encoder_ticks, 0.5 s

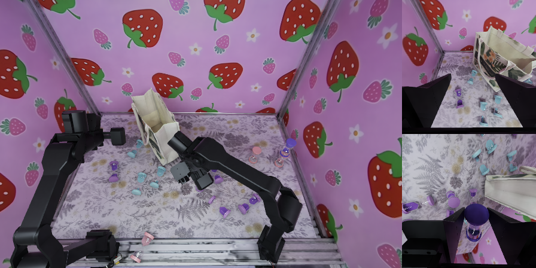R joints 54 98 96 -67 12 -71, 260 -11 215, 38 18 -91, 76 51 41, 39. L joints 1 69 76 -44 0 0, 353 311 310, 80 2 -60, 2 -100 0, 86. Camera -116 -43 872, 63 -1 -78, -1 -100 0
2659,3162,3145,1290,2180,1235,39,2056,2833,2913,1549,2044,2046,86

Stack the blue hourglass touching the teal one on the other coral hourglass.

2423,2909,2903,1491,2088,1541,0,2056,2833,2913,1549,2044,2046,86
